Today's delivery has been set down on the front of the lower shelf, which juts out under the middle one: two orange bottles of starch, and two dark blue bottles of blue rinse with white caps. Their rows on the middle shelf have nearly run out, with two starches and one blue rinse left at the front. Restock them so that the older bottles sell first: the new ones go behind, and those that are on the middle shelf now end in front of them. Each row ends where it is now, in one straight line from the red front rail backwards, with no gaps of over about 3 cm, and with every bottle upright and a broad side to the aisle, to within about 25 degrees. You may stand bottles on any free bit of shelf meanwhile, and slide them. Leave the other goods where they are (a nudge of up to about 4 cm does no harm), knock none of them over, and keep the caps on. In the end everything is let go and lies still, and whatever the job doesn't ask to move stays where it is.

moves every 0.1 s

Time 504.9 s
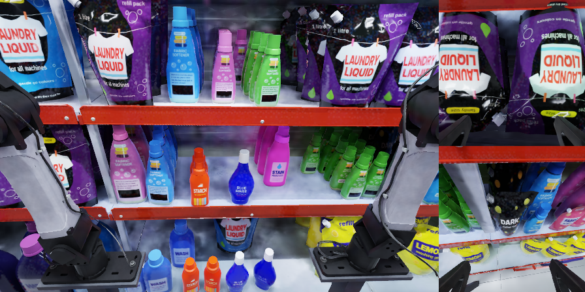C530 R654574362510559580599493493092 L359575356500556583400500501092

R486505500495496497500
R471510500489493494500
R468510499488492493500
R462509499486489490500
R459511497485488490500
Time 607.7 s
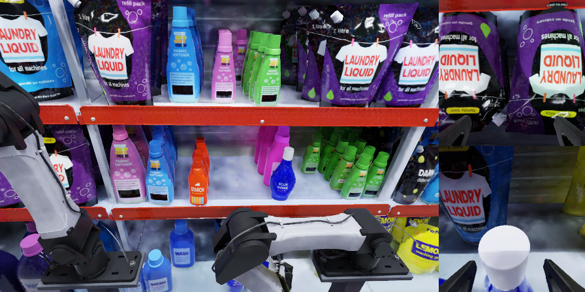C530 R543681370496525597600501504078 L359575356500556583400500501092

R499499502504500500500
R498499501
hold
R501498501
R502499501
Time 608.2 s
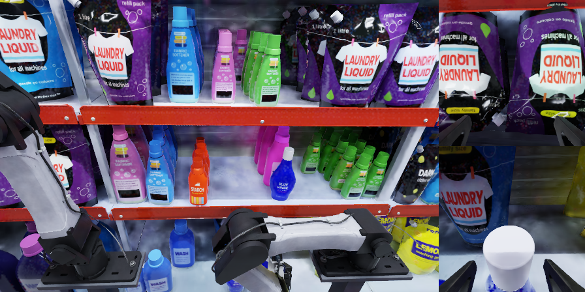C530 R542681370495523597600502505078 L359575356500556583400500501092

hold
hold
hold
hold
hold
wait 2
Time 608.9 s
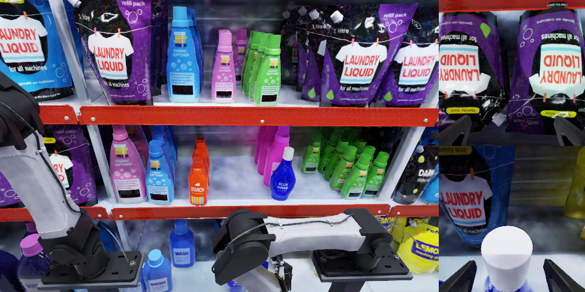C530 R542681370495522597600501504078 L359575356500556583400500501092

hold
hold
hold
R499500500499500501460
R499500500499500501460
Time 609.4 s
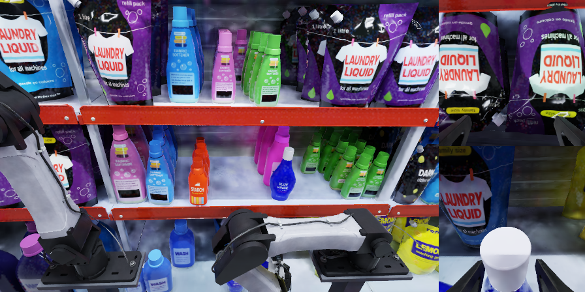C530 R542680370496522598600501504052 L359575356500556583400500501092

R499500500500500501460
R499500499499500500460
R499500499499500500460
R499500499499500500460
R496485499499499500490
R493470498499497499490
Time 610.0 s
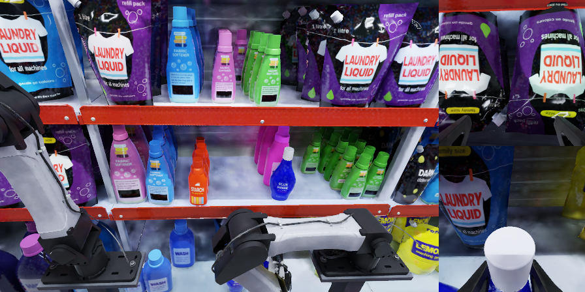C530 R543680371496522598600501504045 L359575356500556583400500501092

R489454496499496499490
R481443495500494500490
R475442494500493502490
R478441494500492501490
R480441494501492500490
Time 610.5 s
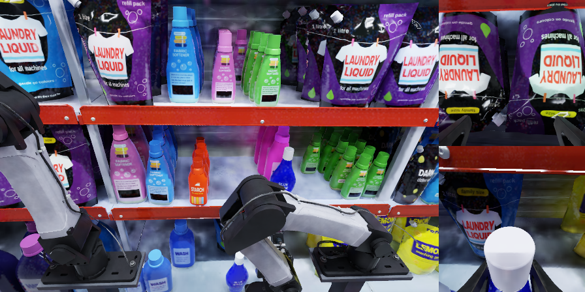C530 R540659370492523597600499508045 L359575356500556583400500501092

R480440494501491499490
R478440494501491500490
R479440494502490501490
R480441494503490501490
R480441493503490501490
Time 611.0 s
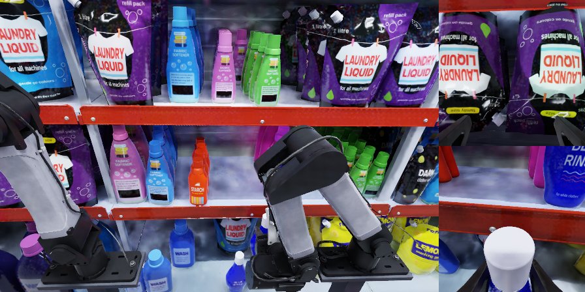C530 R535638369484524596598499517045 L359575356500556583400500501092

R479439493504489502490
R478436493504489502490
R480434493505489502490
R479432493506488502490
R480430493507488502490
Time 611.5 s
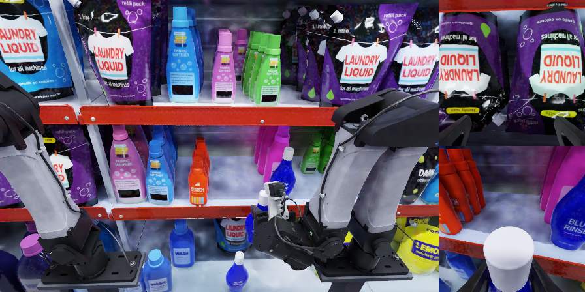C530 R530616368473520594596501527045 L359575356500556583400500501092

R484430494508488501490
R487429498508490503490
R490430501509491504490
R494438504509492503490
R497445506509492504490
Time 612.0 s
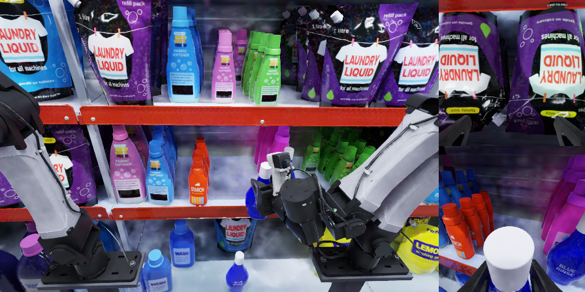C530 R528593368466511593594496535045 L359575356500556583400500501092

R495459503506493505490
R493470499503493507490
R490478496501492508490
R490480496500492510490
R490481496500493511490
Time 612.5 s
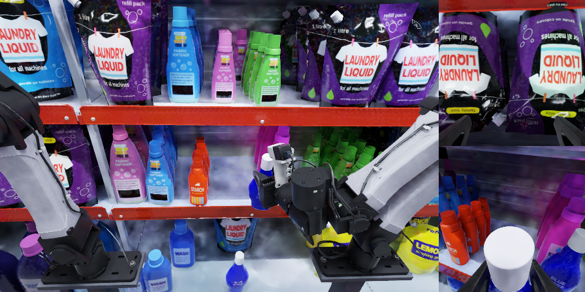C530 R529587370466508594593490535045 L359575356500556583400500501092

R491482496500493511490
R491482496500494512490
R491482496499494512490
R491483496499494512490
R491483496499494512490
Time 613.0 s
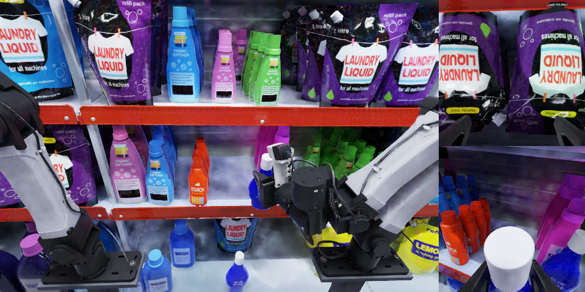C530 R529587370465507594593489535045 L359575356500556583400500501092

R492483496499494512490
R491483496499494512490
R491483496499494512490
R492483496499494512490
R492483496499494512490
R492483496499494512490
R492483496499494512490
R492483496499494512490
R492483496499494511490
R494485497499495510490
R495488498500497508490
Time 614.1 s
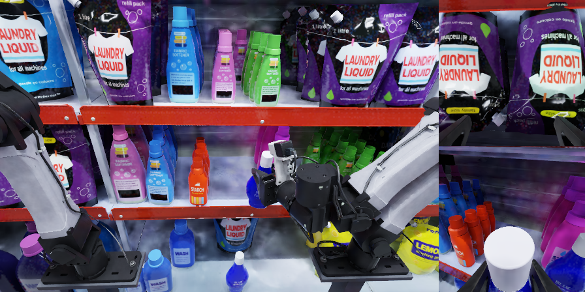C530 R528585370462507592592493539045 L359575356500556583400500501092

R496491498500498507490
R497492499500498507490
R497494499499498506490
R497495499499499505490
R497494499499499505490
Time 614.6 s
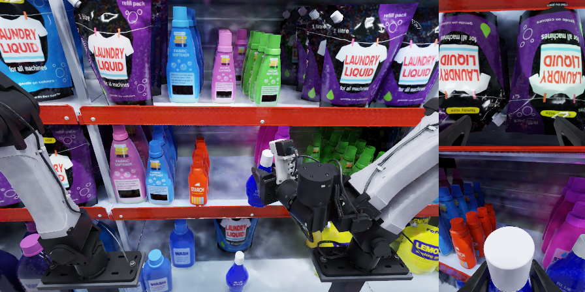C530 R527584369461506592592494539044 L359575356500556583400500501092

R497494499500499505490
R487493509501499503490
R477492518503500501490
R472494530505500500490
R468490534507498502490
R470491534507495507490
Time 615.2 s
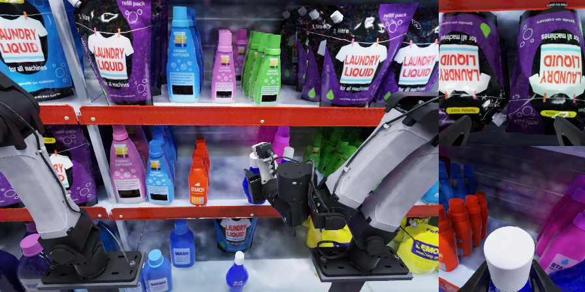C530 R524592380467509594592478534044 L359575356500556583400500501092

R472492533506494510490
R474491535504493513490
R476487538503493516490
R477483542502492517490
R479485543501492515490
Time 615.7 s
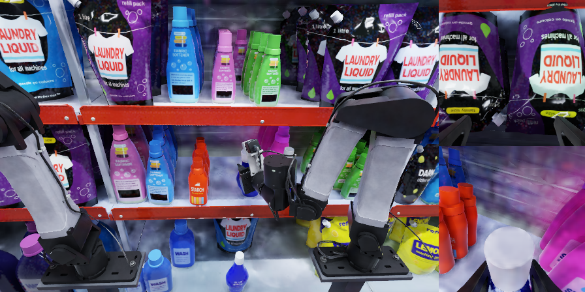C530 R521598395468511594591477534044 L359575356500556583400500501092

R481485540500491514490
R482487535499490514490
R482487521499491512490
R482487509500492511490
R483487502501493509490
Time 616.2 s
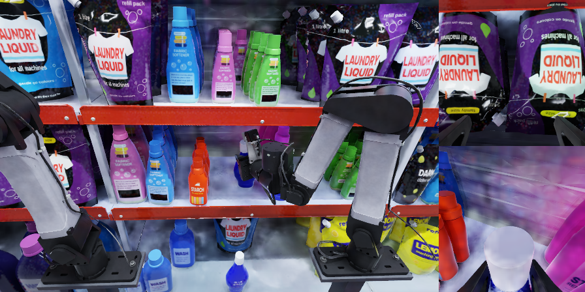C530 R520598408464513592591484538044 L359575356500556583400500501092

R486487501502495509490
R487487501502496509490
R488487501502496508490
R488487501502496508490
R488487501502497508490
R488487501502497508490
R489487501502497508490
R490487502502497508490
R489487502502497508490
R489487501502497508490
R489487501502497508490
R489487501502497508490
R489487502502497508490
R489487502502497508490
R489487502502497508490
R489487501502497508490
R489487501502497508490
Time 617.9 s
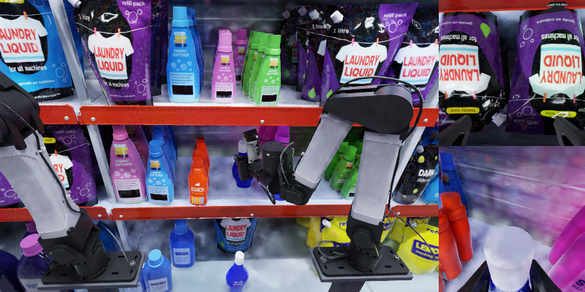C530 R518598408461513591590485540044 L359575356500556583400500501092

R491488502502498508490
R492487502503498507490
R493487502503498507490
R493487502503499507490
R493488502503499507490
R491480512500495511490
R491472522497492515490
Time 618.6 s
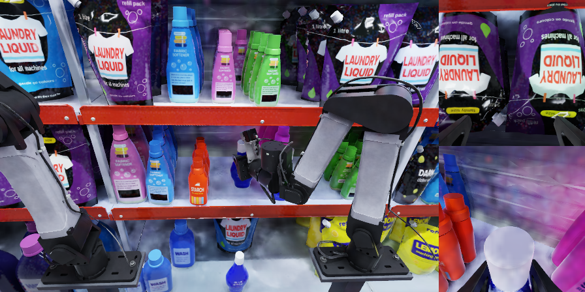C530 R517598409459514590590488543044 L359575356500556583400500501092

R490476525493490515490
R490481521492490514490
R487483510495490511490
R486483503498492509490
R489479501502495509490
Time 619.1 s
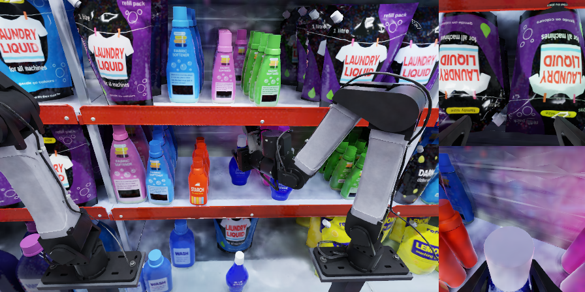C530 R517599415452521585587499549044 L359575356500556583400500501092

R491478501503497509490
R493478501504498508531
R493478502504498508531
R493478502504498508526
R494479502504498507500
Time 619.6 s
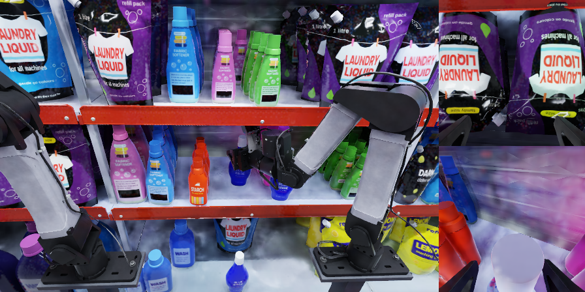C530 R516598415451521584586500550074 L359575356500556583400500501092

R495480502504499507500
R496480502504499507500
R503488486502503505500
R510495470501507503500
R513504456499510502500
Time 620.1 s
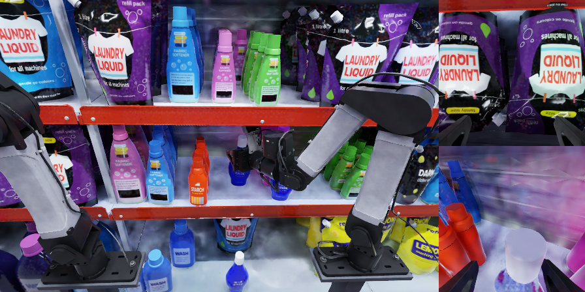C530 R516597410450520585586501550074 L359575356500556583400500501092

R516513453496513501500
R515525454494515499500
R516536453492517497500
R515541452493517497500
R515543452494517497500
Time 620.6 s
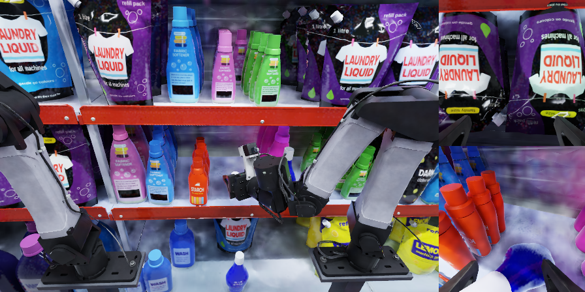C530 R513606386455527585589503546074 L359575356500556583400500501092

R515545456495518498500
R514543459497517500500
R513544467499516501500
R512544473501515502500
R514552477501513502500
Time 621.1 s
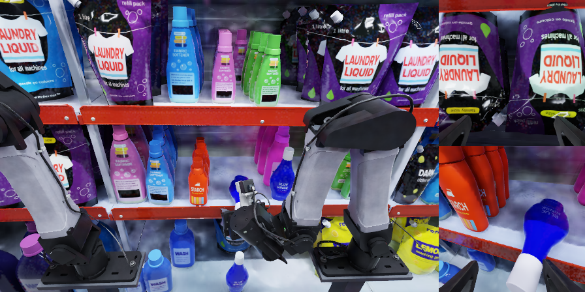C530 R512621370464531588593504536074 L359575356500556583400500501092

R513564475499509500500
R515563481500510501500
R515560485501510502500
R519557490503509501500
R522554492504508499500
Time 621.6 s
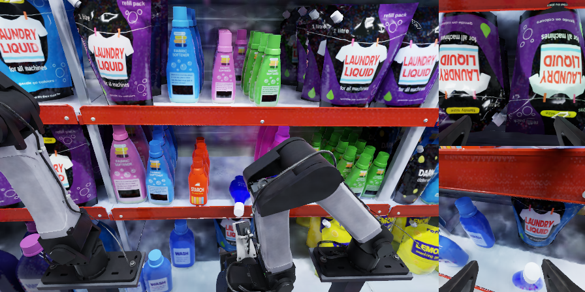C530 R512652358470538587595506531074 L359575356500556583400500501092

R523544496505507498500
R522536498505506497500
R521519502506505497500
R520508504507503496500
R519499505508502495500
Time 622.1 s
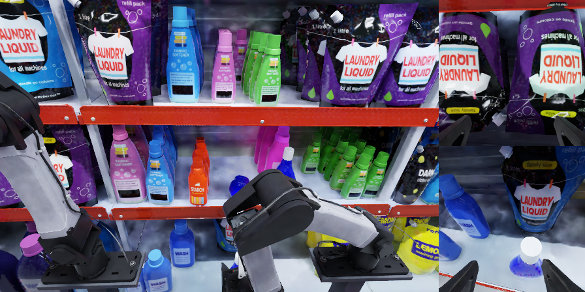C530 R513664356473540588596509525074 L359575356500556583400500501092

R517498506508501494500
R516498506508501494500
R516498506508500494500
R516498506508500493500
R516498506508500493500
R516497506508500493500
R516497506508500493500
R516498506508500493500
R516498506508500493500
R516497506508500493500
R516498506508500493500
R516498506508500493500
R516498506508500493500
R516497506508500493500
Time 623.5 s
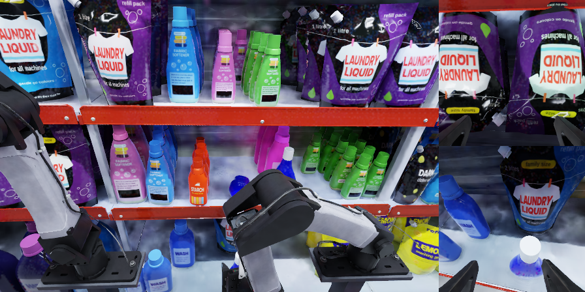C530 R514664356474540588596510525074 L359575356500556583400500501092

R516498506508500493500
R514497505508500494500
R513497505507500495500
R512497505507500495500
R511497505506500495500
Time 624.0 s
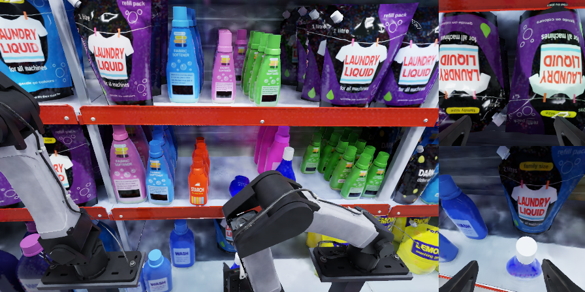C530 R515664356474539589597508525074 L359575356500556583400500501092

R511497504506500495500
R511497504506500495500
R511497504506500496500
R511497504506500496500
R510497504506500496500
R510487501505495489500
R511476497505491482500
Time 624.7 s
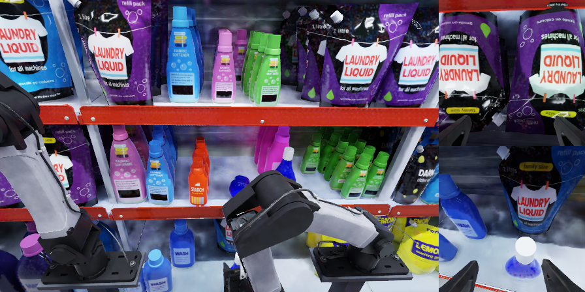C530 R516663356474539589596504526074 L359575356500556583400500501092

R509467494504486477500
R505462492503484475500
R503466492502483474500
R505471493503482472500
R508474494504481471500
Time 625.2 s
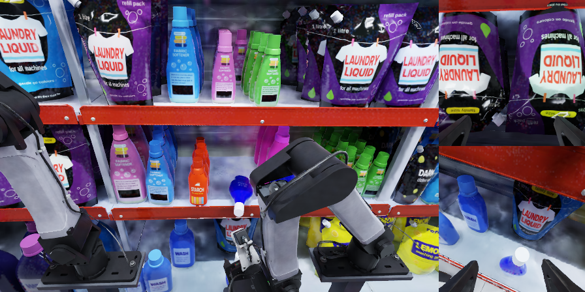C530 R515650353468543584590487541074 L359575356500556583400500501092

R509475494504481471500
R508476495504481471500
R507477496504480472500
R509478498504480472500
R512480501504480472500
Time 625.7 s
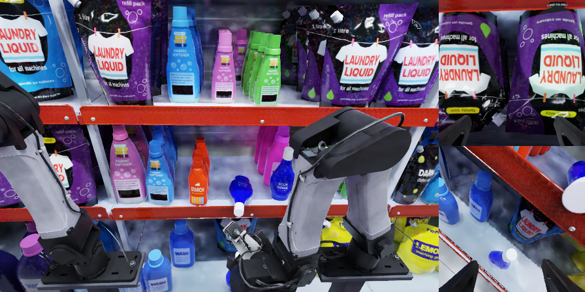C530 R515638351462552577571463560074 L359575356500556583400500501092

R511482500504480472500
R511483501504480473500
R511485501505479473500
R512487502505478474500
R512489503505477474484
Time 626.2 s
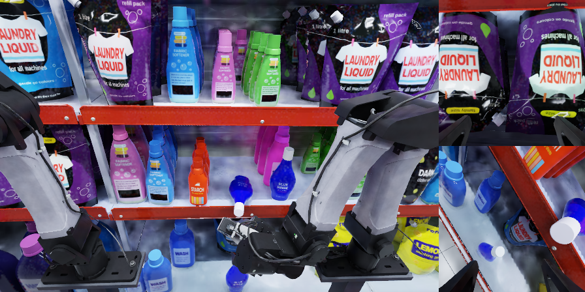C530 R515629351458559569544447572070 L359575356500556583400500501092

R511489503504477475484
R509489503504477476492
R507490502504476477500
R505490503504476478500
R501488503503475479500
